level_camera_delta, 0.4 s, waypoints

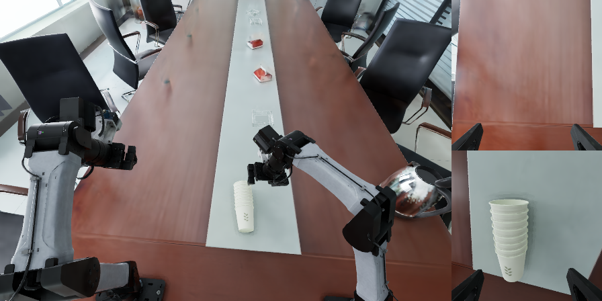R 142 654 421, -19 97 12, 98 18 6, 88. L -306 502 400, 1 87 50, 100 3 -7, 95. Camera 810, 2 75 66, 100 -2 0

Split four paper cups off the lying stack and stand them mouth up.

R482509493498500501499
